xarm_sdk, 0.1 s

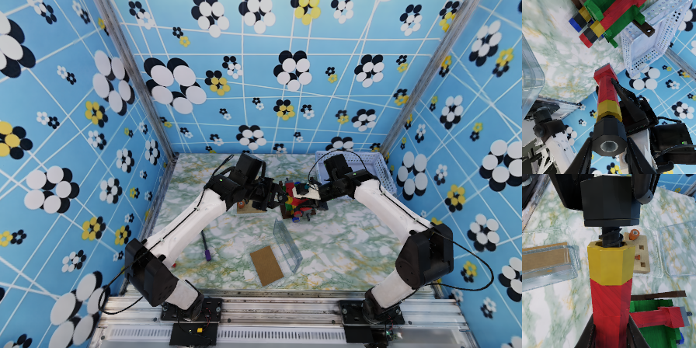R 311 -67 209, 5 74 -67, 97 11 20, 26. L 284 5 279, 22 -75 -62, 81 -21 55, 28. Camera -124 65 896, 64 1 -77, 1 -100 0
right.set_servo_cartesian([310.6, -66.9, 209.5, 163.2, -45.5, 108.9])
right.set_gripper_position(232)
left.set_servo_cartesian([284.0, 5.0, 279.0, 138.8, 33.8, 49.2])
left.set_gripper_position(252)

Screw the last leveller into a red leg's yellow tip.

right.set_servo_cartesian([308.7, -64.9, 210.6, 163.2, -46.4, 109.4])
right.set_gripper_position(0)
left.set_servo_cartesian([286.9, -0.8, 271.5, 137.9, 32.3, 47.0])
left.set_gripper_position(0)
